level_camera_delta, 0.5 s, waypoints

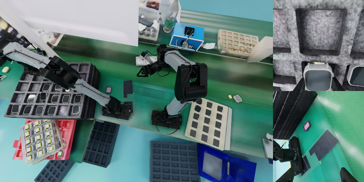R 29 635 358, -79 60 -10, 44 67 60, 72. L -552 591 327, -10 99 3, 99 10 0, 42. Camera 765, 0 94 35, 100 0 0

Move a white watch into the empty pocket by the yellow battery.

R500500500500500500499 L500511500501501496496
